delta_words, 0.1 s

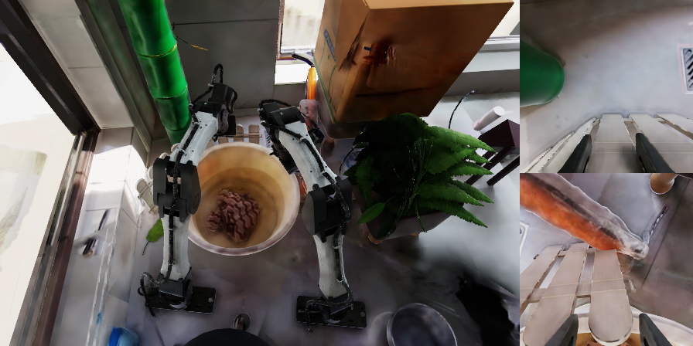R 119 783 538, 30 94 14, 46 -1 -89, 53. L -122 801 692, -2 87 50, 100 0 4, 38. Camera 961, 1 84 54, 100 -1 0

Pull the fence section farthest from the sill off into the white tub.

R left 3 down 15 away 13 tipaway 1 close 1 L right 0 tipaway 0 close 13
